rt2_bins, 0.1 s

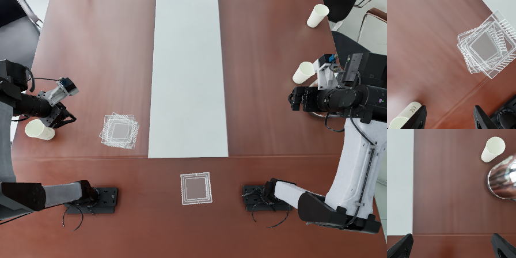R 278 -396 304, 48 1 -88, -1 -100 -2, 95. L 271 375 214, 19 -20 -96, -71 -71 1, 56. Camera 4 -40 874, 30 -2 -95, -1 -100 1

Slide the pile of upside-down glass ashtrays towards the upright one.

0 128 128 128 128 128 128 0 128 126 120 124 128 107 103
